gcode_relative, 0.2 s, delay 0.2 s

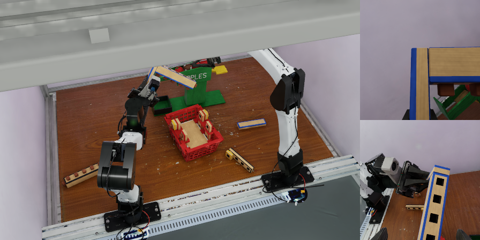R 357 -10 382, -8 96 -25, 97 2 -22, 71. L 364 154 319, 86 -44 26, -29 -84 -46, 15. Camera -598 311 1164, 65 -19 -74, -27 -96 1

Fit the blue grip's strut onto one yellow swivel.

T1 G91 G1 X-1.5 Y5.5 Z-2.4 A0.2 B1.6 C-0.4 S71.9
T2 G91 G1 X-0.1 Y-0.1 Z-0.3 A0.0 B0.0 C0.0 S0.0
